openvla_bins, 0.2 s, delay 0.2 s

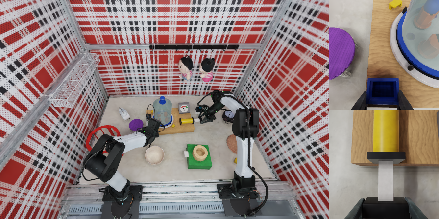R 262 70 957, -54 61 59, -13 -75 65, 52. L -95 137 904, -8 -6 99, 99 -9 8, 38. Camera 837, 1 -66 -75

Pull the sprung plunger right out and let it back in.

125 128 128 128 128 128 108 128 128 128 128 128 128 70
